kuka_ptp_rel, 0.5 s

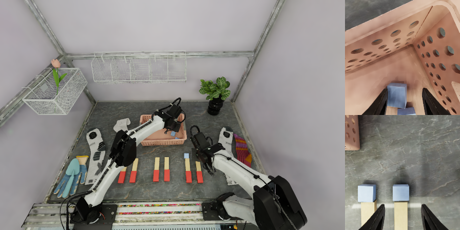R joints 26 74 40 -34 11 24, 259 -216 57, 40 -2 -92, -2 -100 1, 52. L joints -41 149 135 -48 -5 -17, 471 -86 32, 40 -23 -89, -39 -92 6, 50. Camera -50 -63 790, 64 -1 -77, -2 -100 0

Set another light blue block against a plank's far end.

R: PTP_REL {A1 -0.14, A2 -0.13, A3 -0.11, A4 0.09, A5 -0.13, A6 -0.21}
L: PTP_REL {A1 0.12, A2 0.42, A3 0.71, A4 -0.55, A5 -0.03, A6 -0.07}
L: GRIP(49.8)
